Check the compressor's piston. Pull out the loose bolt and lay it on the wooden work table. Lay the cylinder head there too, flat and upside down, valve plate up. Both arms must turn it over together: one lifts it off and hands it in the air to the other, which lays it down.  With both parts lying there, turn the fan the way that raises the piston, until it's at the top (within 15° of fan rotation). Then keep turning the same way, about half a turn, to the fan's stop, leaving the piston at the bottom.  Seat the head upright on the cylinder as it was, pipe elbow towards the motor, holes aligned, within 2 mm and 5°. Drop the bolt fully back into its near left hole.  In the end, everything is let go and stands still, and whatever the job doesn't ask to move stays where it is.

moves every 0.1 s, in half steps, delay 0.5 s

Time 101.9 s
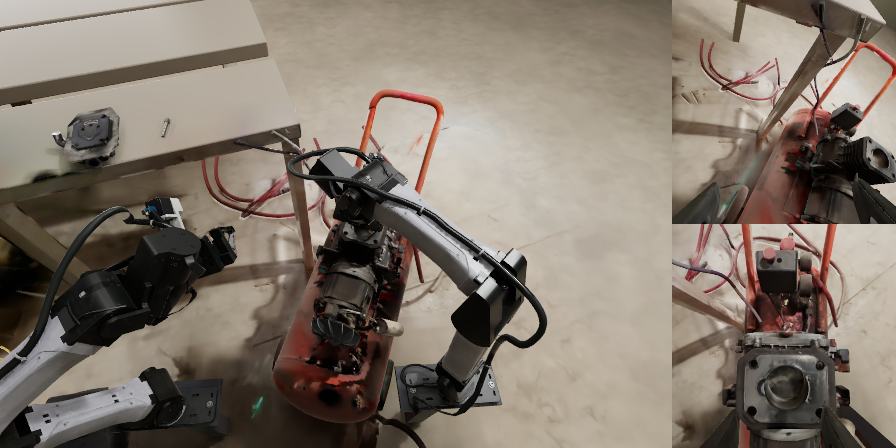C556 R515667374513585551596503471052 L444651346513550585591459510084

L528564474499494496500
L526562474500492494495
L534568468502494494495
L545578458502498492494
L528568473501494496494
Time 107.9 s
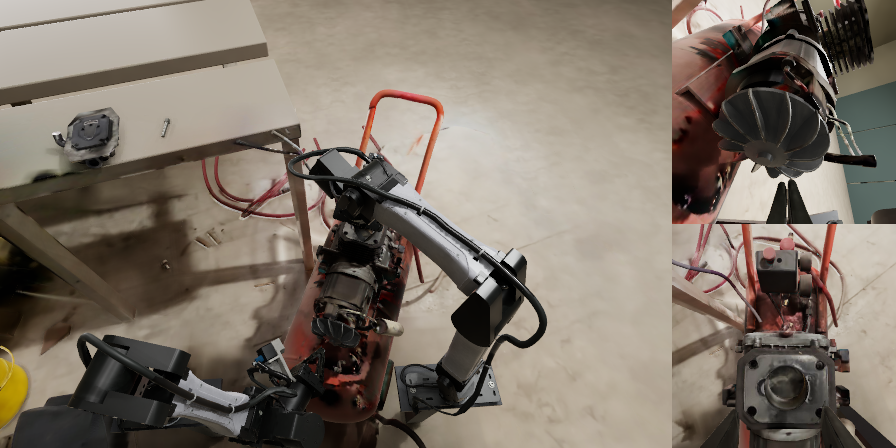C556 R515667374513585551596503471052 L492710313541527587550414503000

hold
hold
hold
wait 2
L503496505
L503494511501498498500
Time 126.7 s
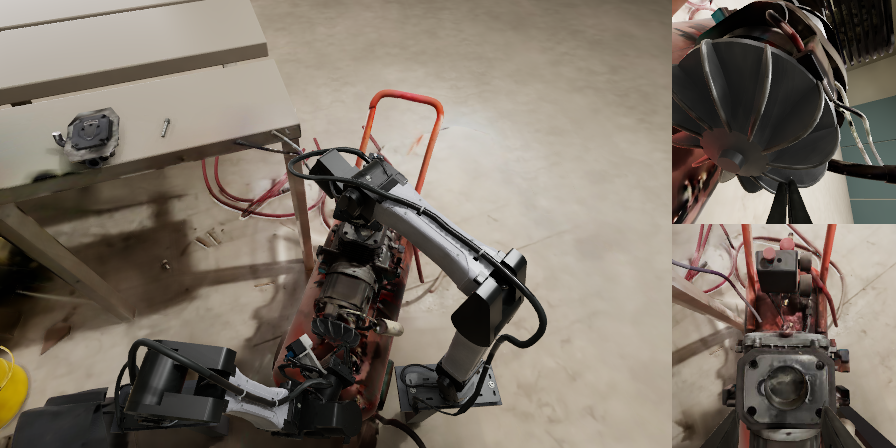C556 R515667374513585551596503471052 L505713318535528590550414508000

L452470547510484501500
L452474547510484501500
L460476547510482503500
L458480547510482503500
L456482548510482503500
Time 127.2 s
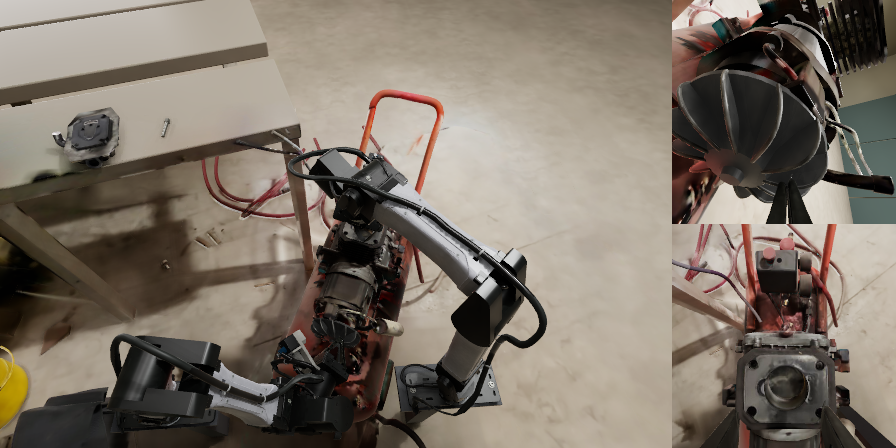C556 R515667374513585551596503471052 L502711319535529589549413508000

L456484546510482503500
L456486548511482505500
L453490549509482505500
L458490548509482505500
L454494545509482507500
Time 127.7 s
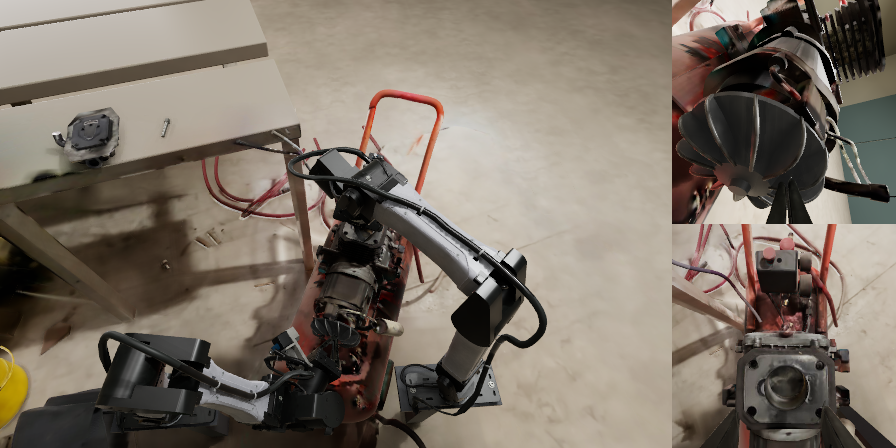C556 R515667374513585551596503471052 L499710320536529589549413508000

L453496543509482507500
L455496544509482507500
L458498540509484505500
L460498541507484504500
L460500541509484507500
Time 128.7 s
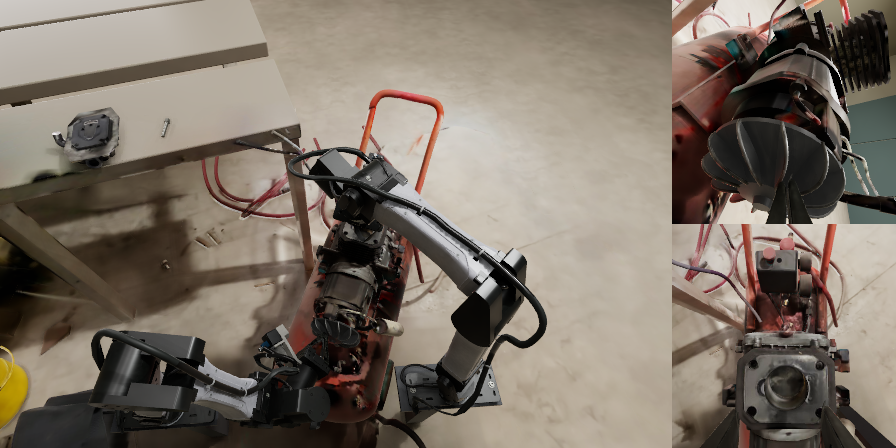C556 R515667374513585551596503471052 L494712322536528589548413508000

L458510538509482513500
L458510538509480513500
L500500500500500500500
hold
L498500501
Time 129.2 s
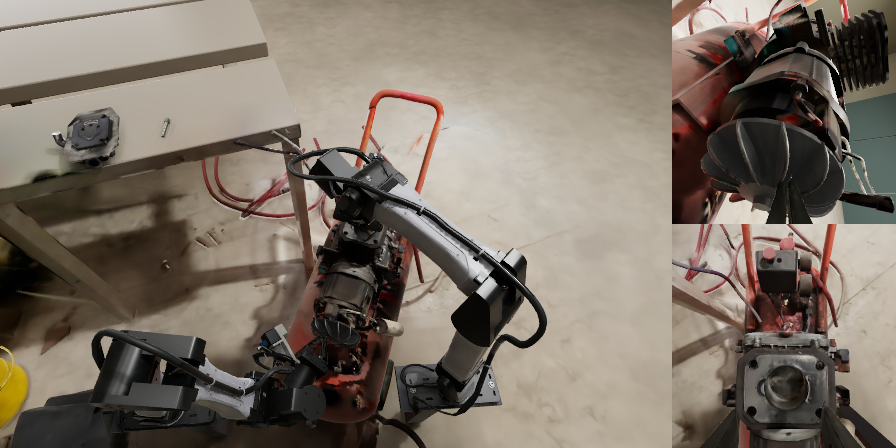C556 R515667374513585551596503471052 L494712322538528588546411508000

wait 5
L493502496503494503500
L488506492507490506500
L483500472507496506500
L486494453507506504500
L482470439505518504506
L469446440503524505506
L454416462503522513515
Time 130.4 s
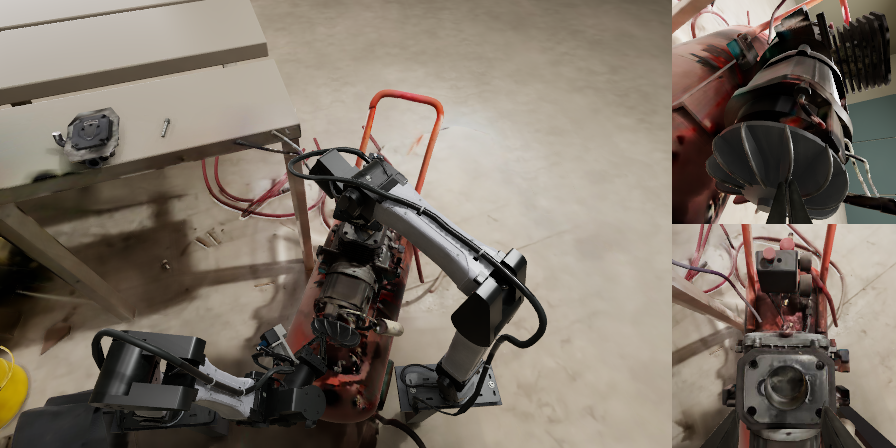C556 R515667374513585551596503471052 L491713323535528590549413508000

L450400484501518519513
L448398515501512525527
L456400533498510529521
L461404551493506531528
L463406560491504533518
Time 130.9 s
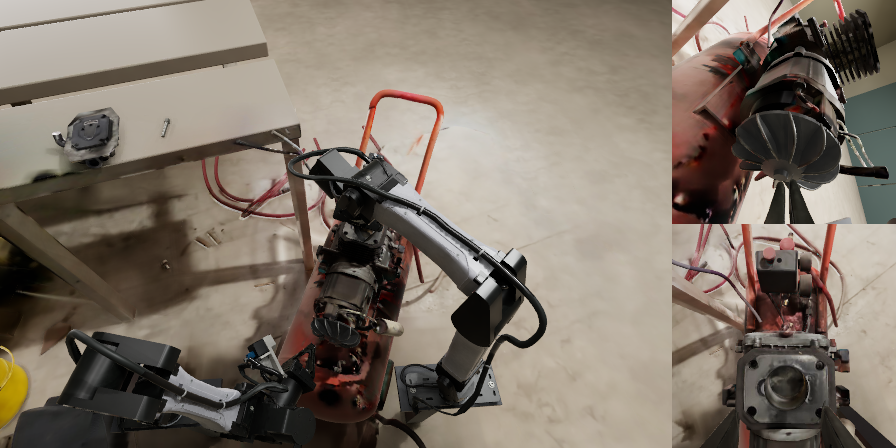C556 R515667374513585551596503471052 L485706314540528587557418500008

L460414564490504535524
L456418562488506534516
L452420561488506534519
L449418558489508532511
L445416555488508530510
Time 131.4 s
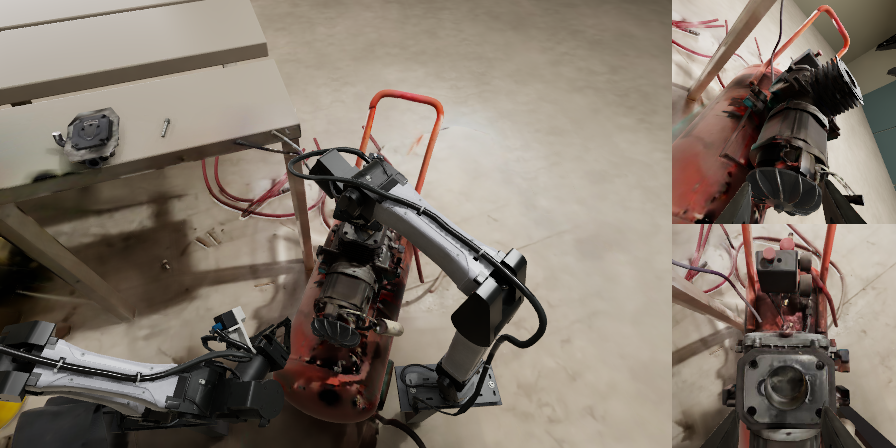C556 R515667374513585551596503471052 L469686324529535589573432503052

L439416554488510528505
L438412551491510526500
L437412547491512525500
L436410543491514525500
L436412543491514525500
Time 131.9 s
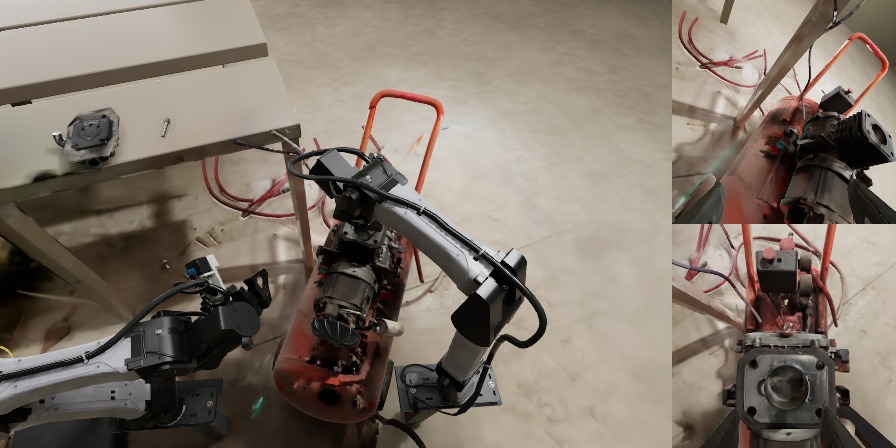C556 R515667374513585551596503471052 L452670341510546588585450517080

L437414541493516525500
L437414541495518526500
L433412540495518526500
L431412539496518528500
L431414541496520528500
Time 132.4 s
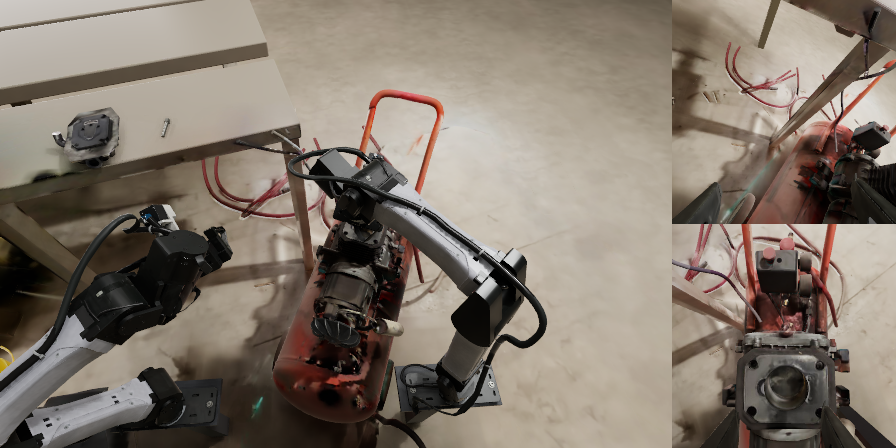C556 R515667374513585551596503471052 L431653353494552585589465528082

L431416541496520528500
L442428538497522524500
L454438533498522522500
L461446529499522520500
L485460523500522515500
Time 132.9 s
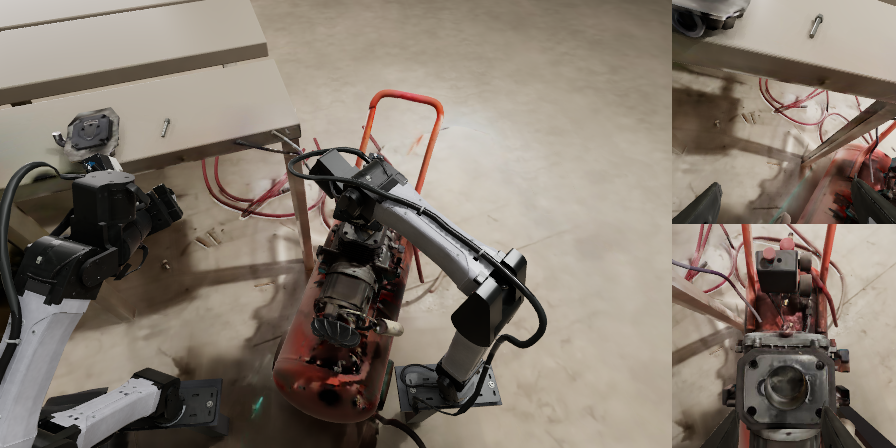C556 R515667374513585551596503471052 L408636361479553582591480536082

L482464528501520513500
L472464534501518513500
L460460539500516515500
L467472553499518512500
L475478568499518510500
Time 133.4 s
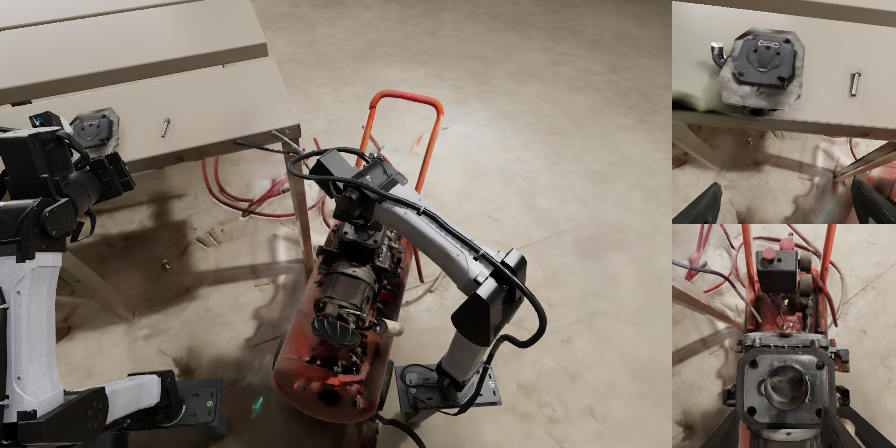C556 R515667374513585551596503471052 L391625367471552580593494537082

L482486572500518508500
L487494577503516505500
L492494583505516504500
L496492582506514502500
L503492563506514502500
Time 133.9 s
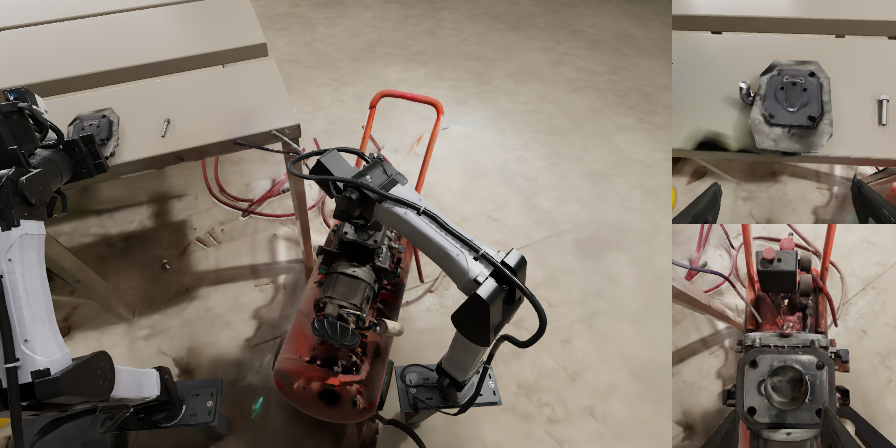C556 R515667374513585551596503471052 L380620375468552579593502537082

L505494555508514502500
L508490548510512501500
L506492545510512501500
L507498541508512500500
L508498538506512500500
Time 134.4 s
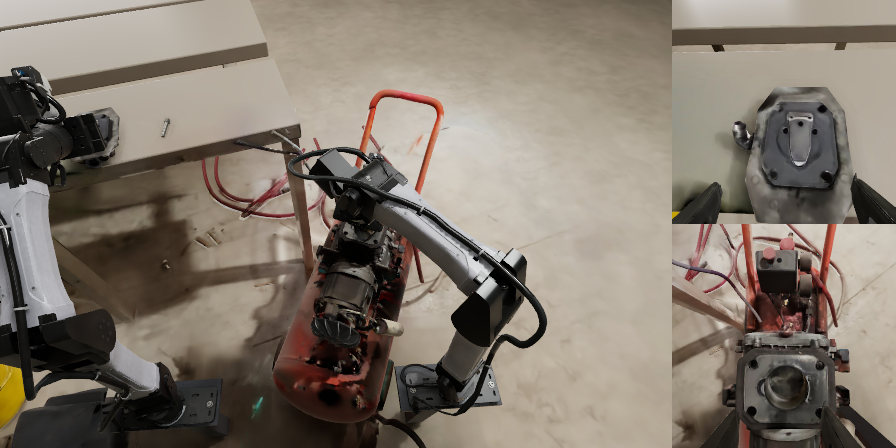C556 R515667374513585551596503471052 L374623390468553579594504535082

L512502530504512499500
L513506528504512501500
L514504525506512502500
L514514523504512501500
L515520521502512499500
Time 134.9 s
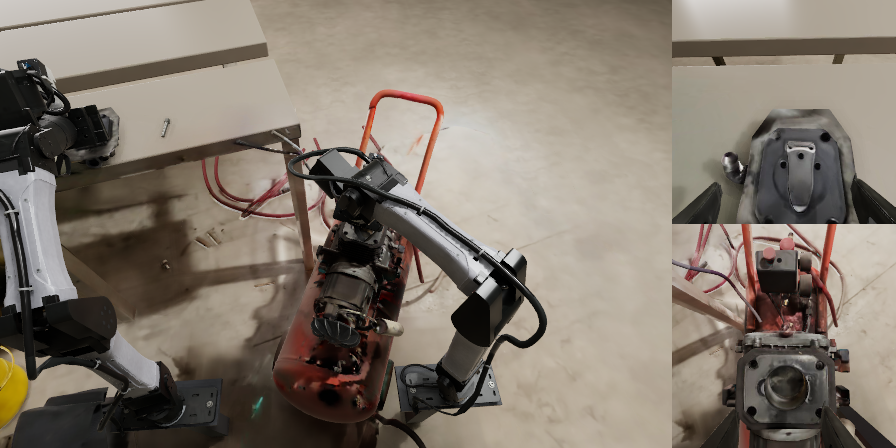C556 R515667374513585551596503471052 L372623396468549581594504534082

L517512515502512499500
L520502510502512499500
L519496505504512501500
L519494505504512501500
L522494504502512501500
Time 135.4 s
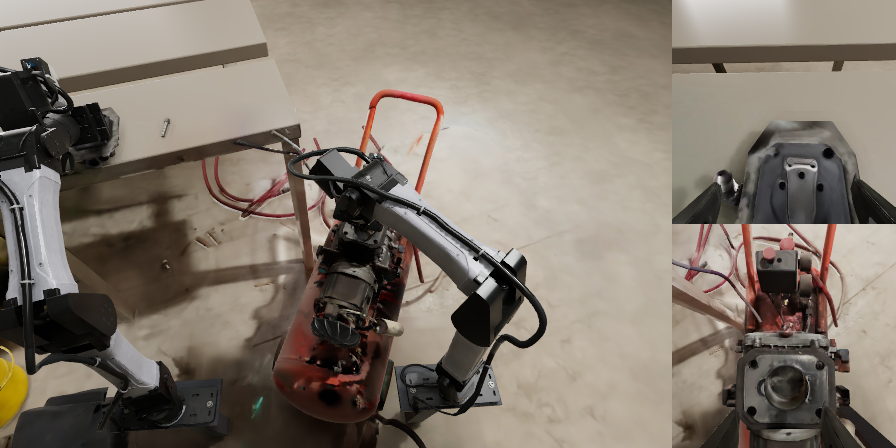C556 R515667374513585551596503471052 L371626400468547582594504534082

L522490502504510499500
L520490501504510499500
L520490501504510499500
L520490501504510499500
L520490501504510499500
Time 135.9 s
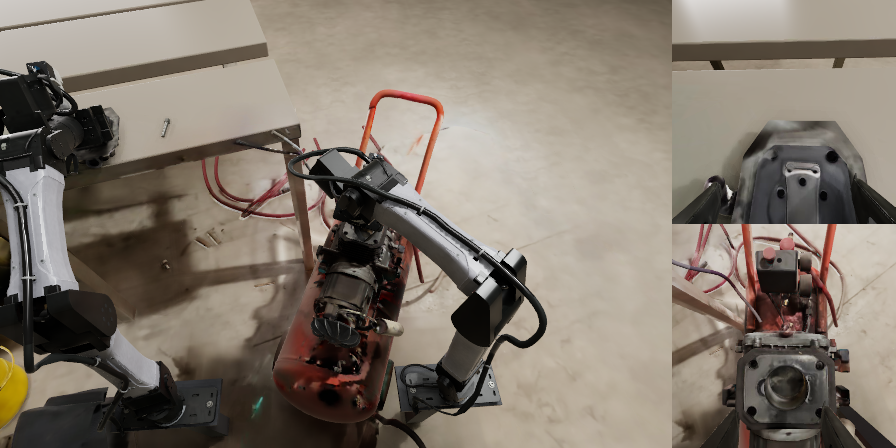C556 R515667374513585551596503471052 L371627401468548582594504534082

L520488501504510499500
L520488501504510499500
L520488501504510499500
L520488501504510499500
L520488501504510499500
L520488501504510501500
L516490500504508501500
L513492499502506501500
L511496499
L511496499
L510496501
L508496500
L508496500
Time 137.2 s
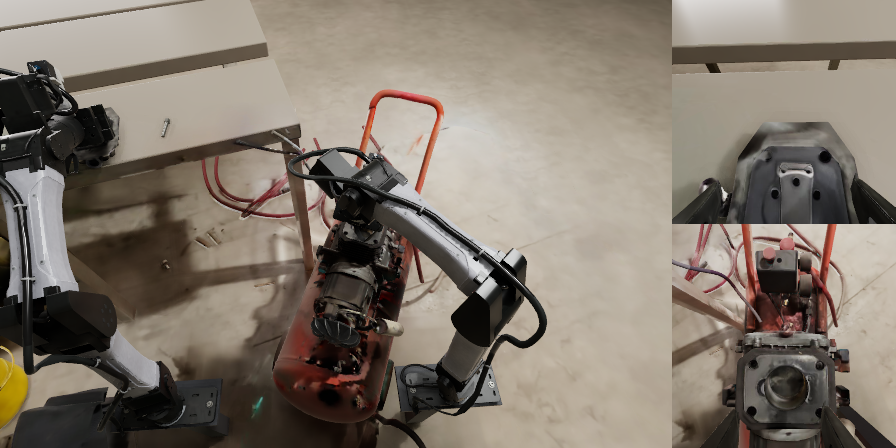C556 R515667374513585551596503471052 L372627402470547583595503532082

L509496498
L509496498
L508496500
L510502501
L510508501497502497500
L510510501
L510510501
L510512503495502495500
L508514502495502495500
L508510502
L507506504
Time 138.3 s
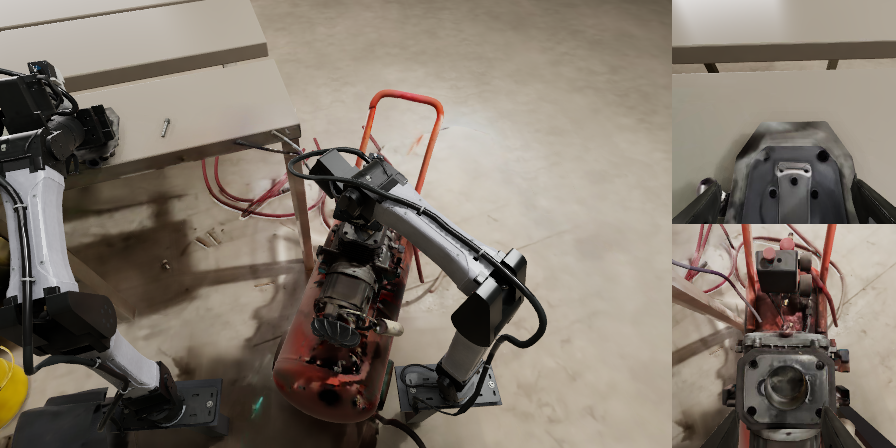C556 R515667374513585551596503471051 L372627402471547583595503531082

L507506504
L507506504
L507506504
L505506504
L503504505
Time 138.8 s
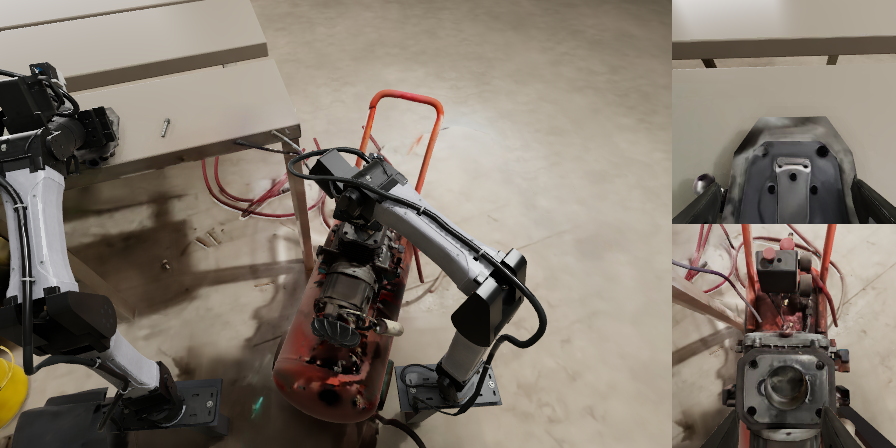C556 R515667374513585551596503471051 L372628401472548583595503531082

L501504504
L501502504
L501504504
L501502504
L501502504
L501502504
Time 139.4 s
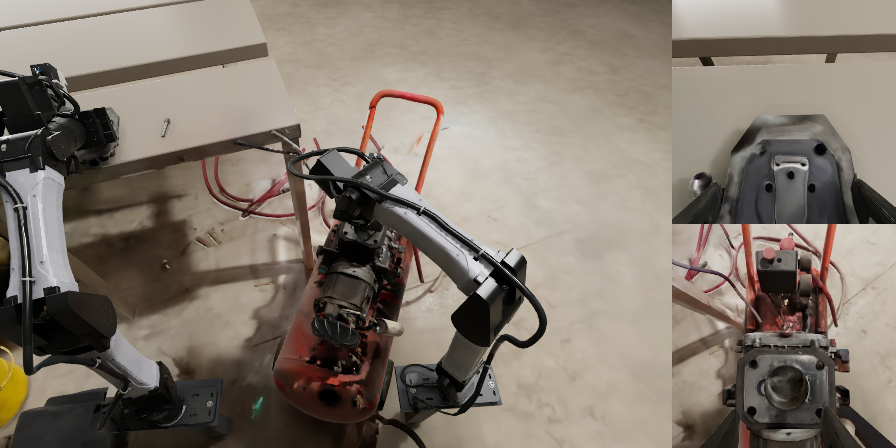C556 R515667374513585551596503471051 L373629401473549583595501531082

L501502504
L501502504
L501502504
L501502504
L501502504
L501502504
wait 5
L498496499
L498496499
hold
hold
hold
L502504501
L503510503498500499500
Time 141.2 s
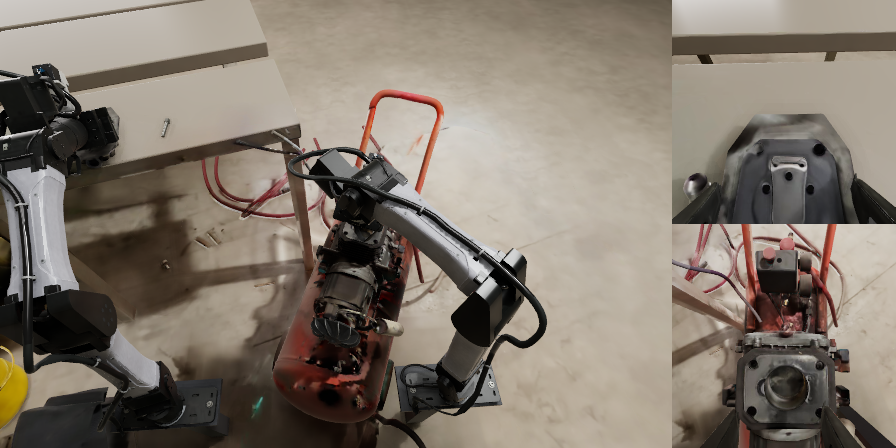C556 R515667374513585551596503471051 L373629402473549583595501530082

L503514503
L501518502496500499500
L499526502494498498500
L499526502494498498500
L499532502492498498500
L499538504490498497500
L499538504490500497500
L499544504488500497500
L498546501488500499500
L498544499488498499500
L498546499488498499500
L498546499488498499500
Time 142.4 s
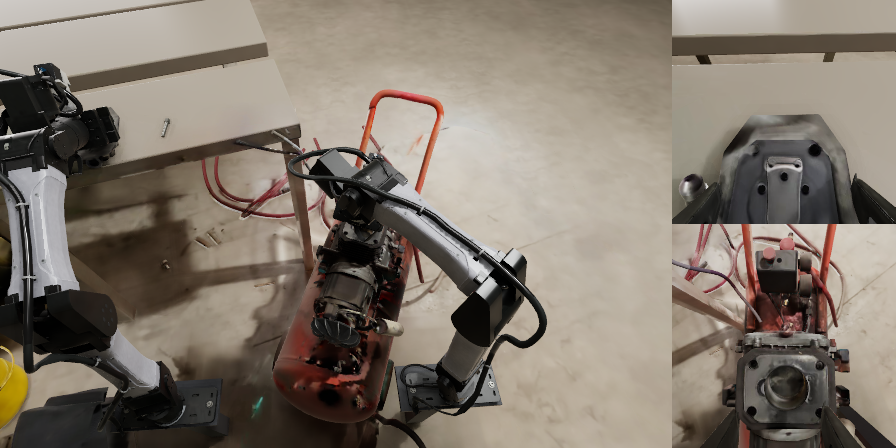C556 R515667374513585551596503471051 L374629402474550583595501530082

L498544499488500497500
L498542499490500497500
L500500500500500500500
L500500500
hold
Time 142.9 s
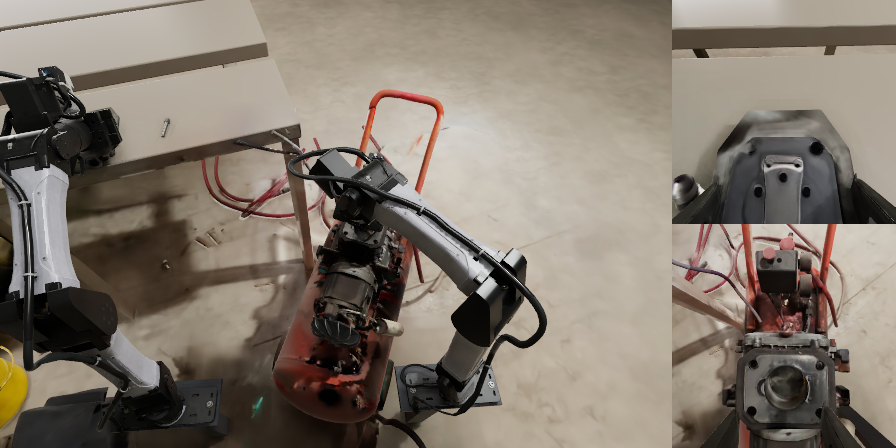C556 R515667374513585551596503471051 L374632402474551582595501530082

hold
hold
hold
hold
hold
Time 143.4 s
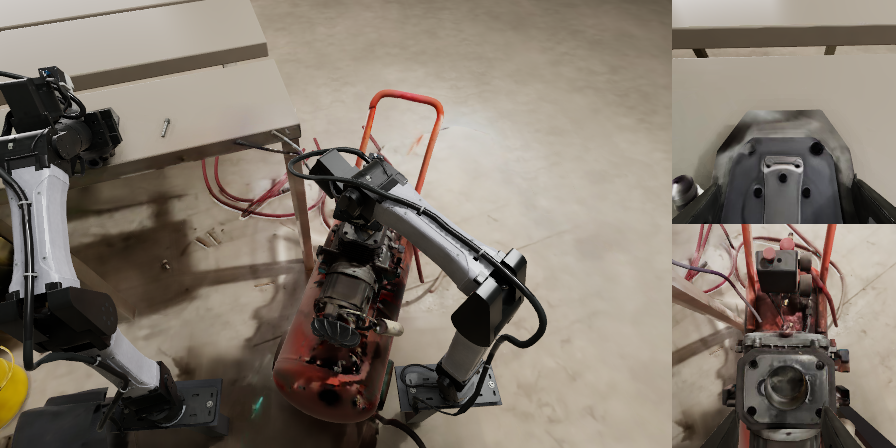C556 R515667374513585551596503471051 L374631403474551582595501530082

hold
L500504500
L500508500
L500510500498500499460
L500510500498500499460
L500508500498500499460
L500508500498502499460
L500508500498502499460
L500508500
L500508500
L500508500
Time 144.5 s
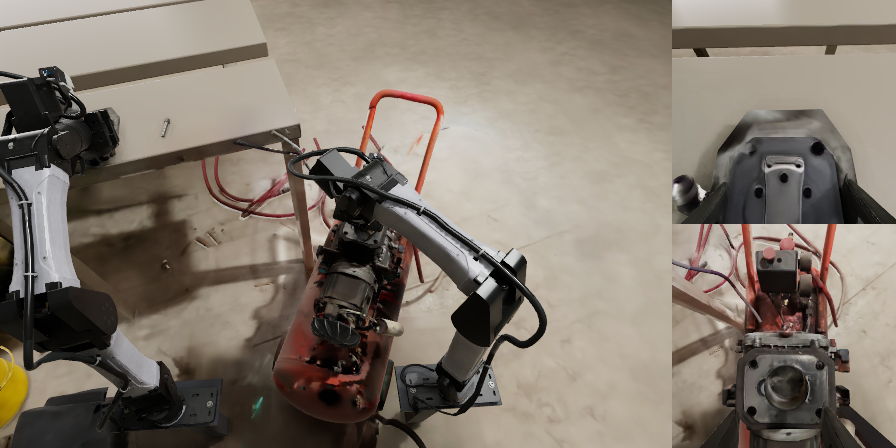C556 R515667374513585551596503471051 L374632403474551582595501530071

L500508500
L500508500
L500508500
L500508500
L500508500
L502508501
L502508501
L502508501
L502508501
L502508501
L502508501
L502508501
L502508501
L502508501
L502508501
L504508501
L504508501
L502492501
L500478500
L501452498502500501490
L502430494508500502490
L506414477515500504490
L512398458523500506490
L519396431523500506490
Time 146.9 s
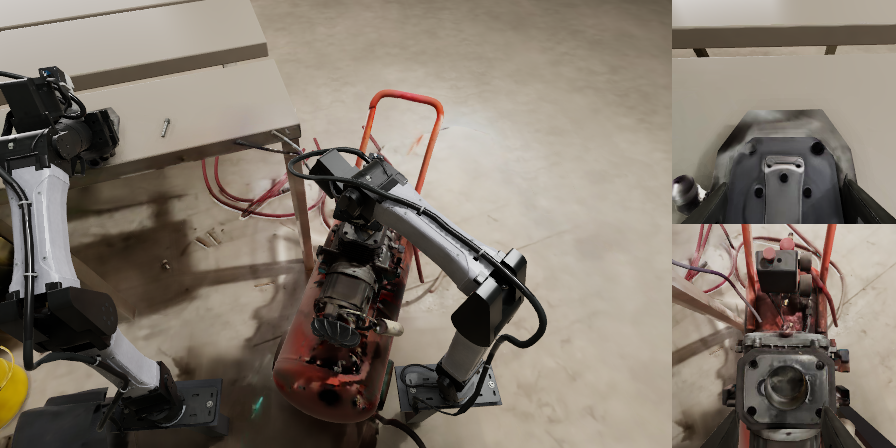C556 R515667374513585551596503471051 L374632403474553581595501530071

L529396404523500506490
L530394392523498506490
L533398387523498506490
L534402391523498506490
L535416389520498503490
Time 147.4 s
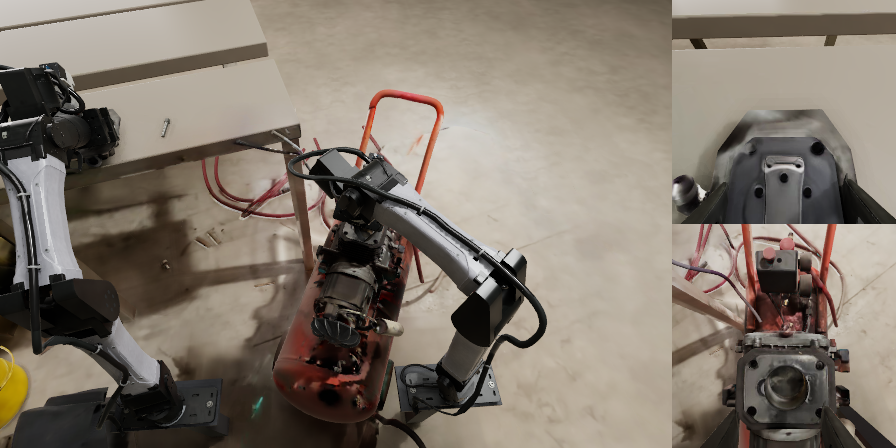C556 R515667374513585551596503471051 L374632402476558578596501529071

L523420417522496504490
L535428427519498497490
L549438426515498490490
L556446424514500485490
R497496497505498505505 L567442431516500480490
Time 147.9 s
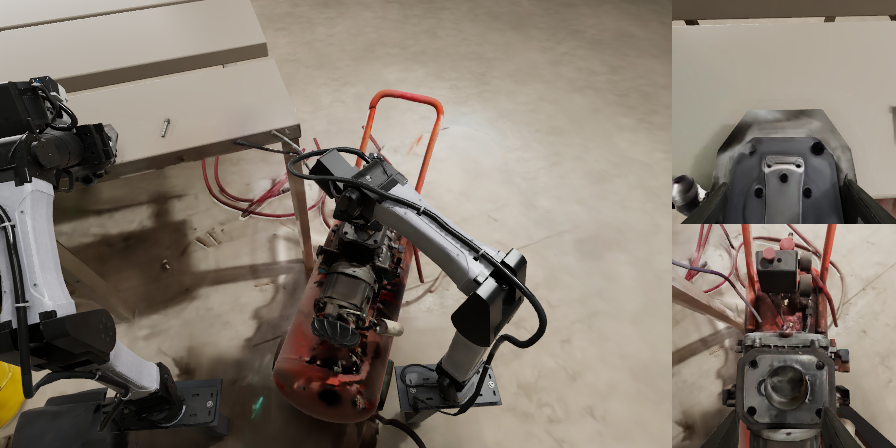C556 R515667374513585551596503471051 L380628384477560576596500528071

R492490492511496511505 L571444437516498473490
R493488488513496512500 L569448446516498473490
R493478479518494517500 L569448455517498469490
R486472475525492521500 L573452454513496466490
R490478475522492518500 L562452457512496470490
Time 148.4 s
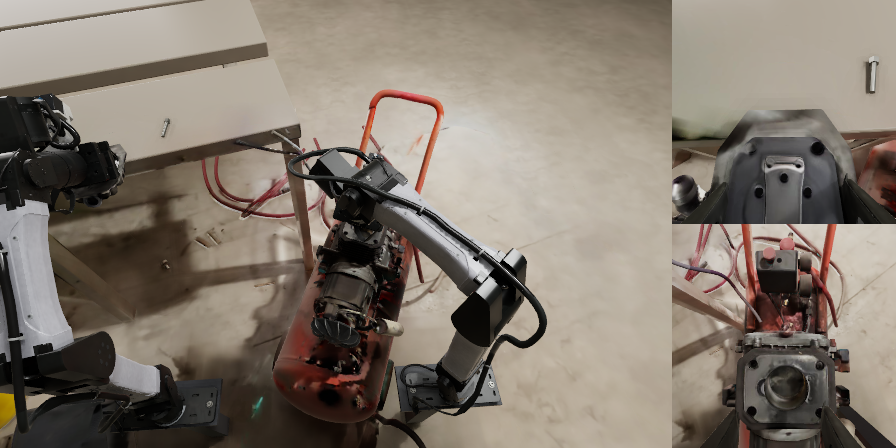C556 R515667375513585552596503471053 L389629373484567573596494527071

R493476473522492518500 L566456464511496468490
R491478473526492520500 L569460467508496465490
R492482475521494514500 L557458472509496469490
R495480474522494517500 L562462478505496466490
R492478475528494520500 L569468484502496463490
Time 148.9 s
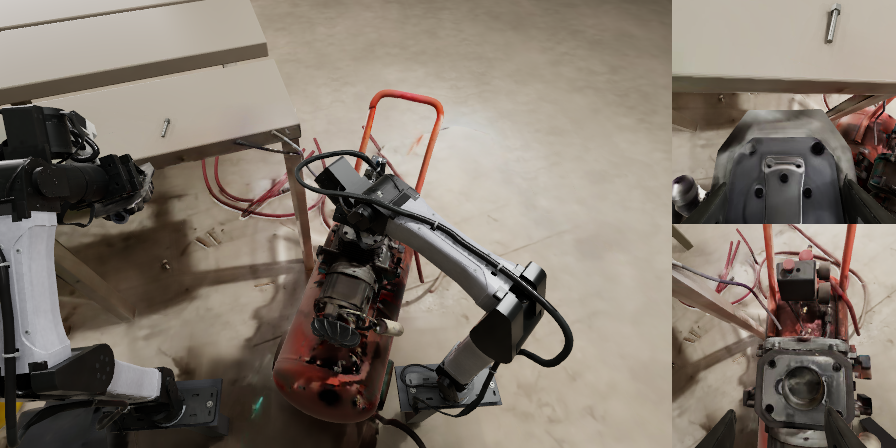C556 R512664373500578563595520476056 L405634366500575566594477526071

R496486476521494514500 L557466489505496468490
R497484474522494517500 L562472494499496465490
R494482476528492520500 L569482496494498463490
R496490476519494514500 L557480497496498470490
R499486473520494512500 L565480499494498467490
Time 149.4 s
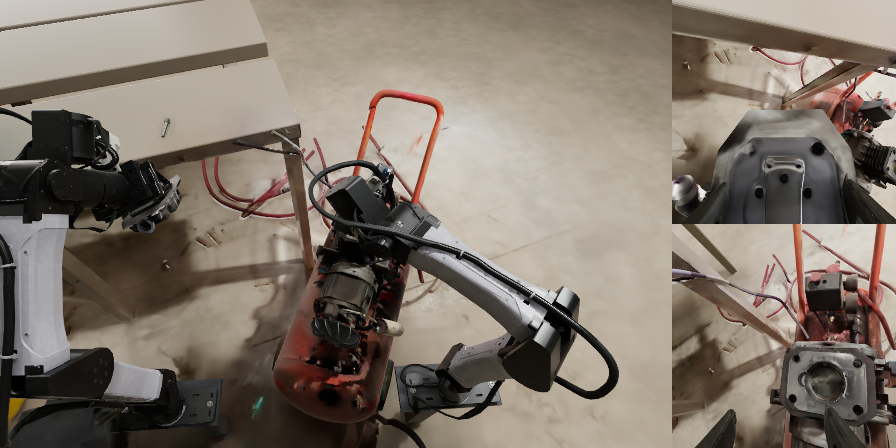C556 R509660369485564575591538485056 L417637362514580558589463529071

R495484474524492517500 L571484499489498464490
R497492474520492512500 L561480498493498467490
R501488473521494514500 L568484500489498464490
R495486472524492517500 L577486500485498463490
R497494472520494512500 L568482500491498466490
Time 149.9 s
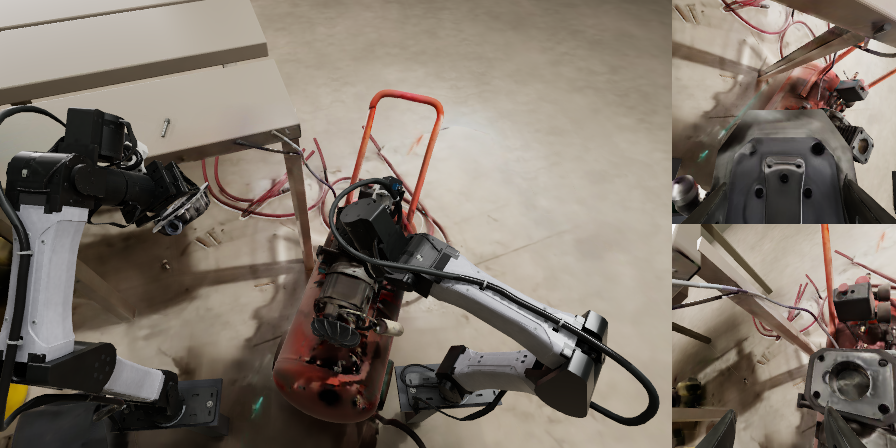C556 R508656365474548584584553496056 L429641362528582550581452533071

R500492471520494512500 L576484504487498463490
R498488468522492517500 L580484503483498462490
R501494473518494511500 L570478501487498465490
R502494469520494512500 L576482502483500464490
R499490466522492517500 L582480502480500459490
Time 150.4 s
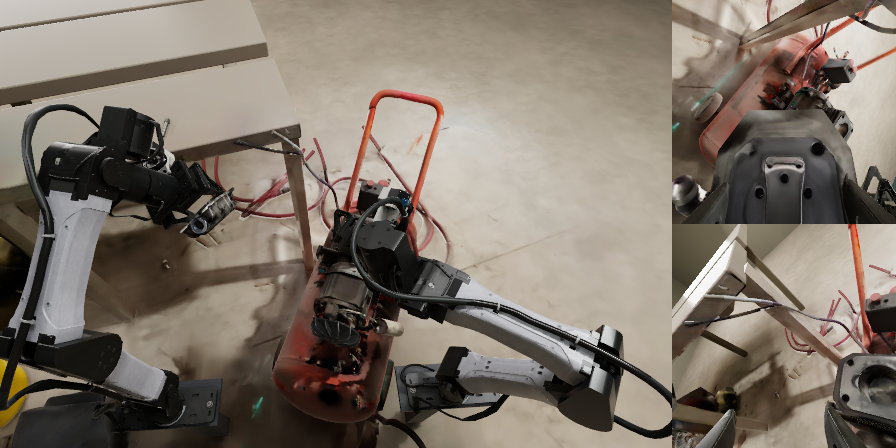C556 R507652360463528589574566510056 L442645363542583537573445540071

R500498471518494509500 L573474499485500465490
R505496468520494510500 L578474497480502461490
R504490462522492517500 L586472497478502459490
R503498466518492509500 L571466497483502462490
R500498469518494509500 L577468490478502461490
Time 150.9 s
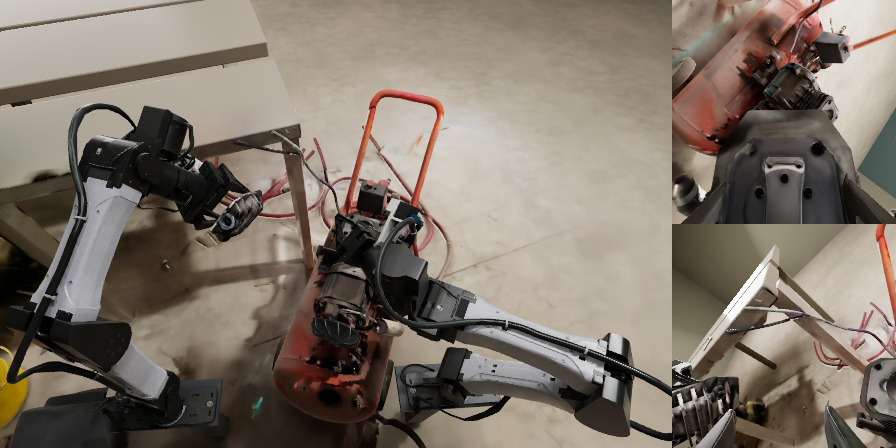C556 R506647354457507590561575524056 L454650365554580526564441549071

R497496472518494509500 L577464490476502460490
R496504476515494504500 L569458490482504462490
R489510487511496499500 L565458481482504466490
R481510495509496498500 L558452479486504469490
R476514497505494497500 L554448476490504470490
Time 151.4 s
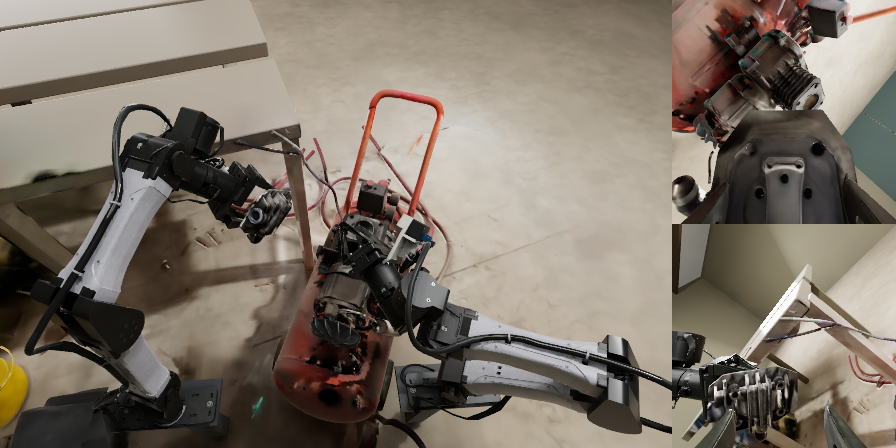C556 R508642348454486588547580537056 L467654366565574514555441558071

R475520499504494493500 L548450478491504473490
R482514497504494495500 L534450480494504478490
R482512499504494495500 L528448481495504480490
R479512500504494495500 L528448481499504481490
R477514502504494493500 L531446479501504480490
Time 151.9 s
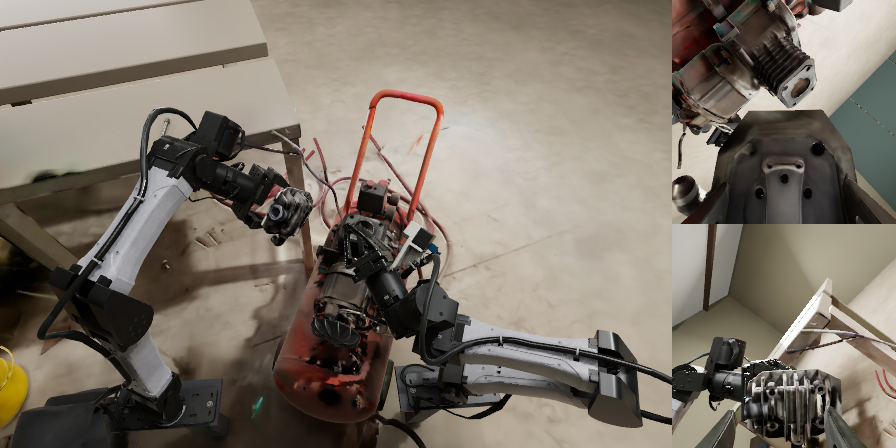C556 R507640347455476586540581543056 L478655366574567506548441565071

R476512504504494493500 L531444477503504480490
R478508504504494495500 L528444474501504482490
R482504503503494497500 L523442475503504482490
R487500501503496497500 L517440482505502481490
R492498500 L513440485505502481490
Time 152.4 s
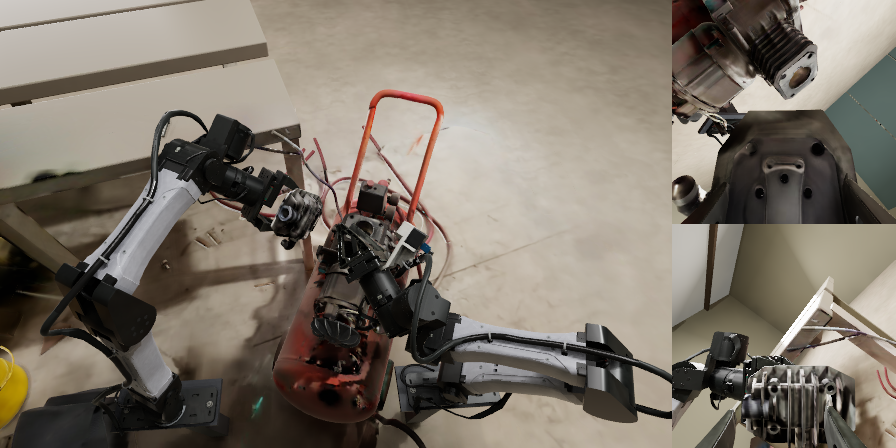C556 R505641347454476586540580544056 L482655365576565503547443568071

R496492499 L509438482505502483490
R496492499 L507434481507504483490
R496492499 L507434481507504481490
R496492499 L507434481509504482490
R496492499 L507434481509504482490
